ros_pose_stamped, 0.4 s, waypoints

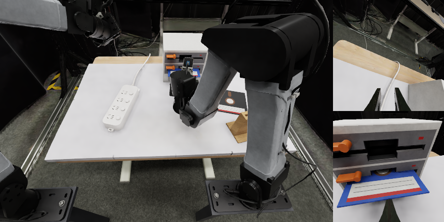R 410 -157 71, 96 -19 -21, -19 -98 0, 0. L 532 121 195, 86 -9 -51, 18 -87 46, 21. Camera -70 -50 465, 63 -5 -78, -5 -100 2
right_pose: {position: {x: 0.4105, y: -0.1566, z: 0.0711}, orientation: {x: 0.774, y: -0.077, z: 0.626, w: 0.061}}
right_gripper: {position: 0.0000}
left_pose: {position: {x: 0.5325, y: 0.1214, z: 0.1950}, orientation: {x: 0.846, y: 0.197, z: 0.468, w: 0.163}}
left_gripper: {position: 0.0213}

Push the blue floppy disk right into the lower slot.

right_pose: {position: {x: 0.4203, y: -0.1573, z: 0.0712}, orientation: {x: 0.775, y: -0.074, z: 0.625, w: 0.059}}
left_pose: {position: {x: 0.5311, y: 0.1188, z: 0.1943}, orientation: {x: 0.845, y: 0.198, z: 0.467, w: 0.166}}
left_gripper: {position: 0.0225}
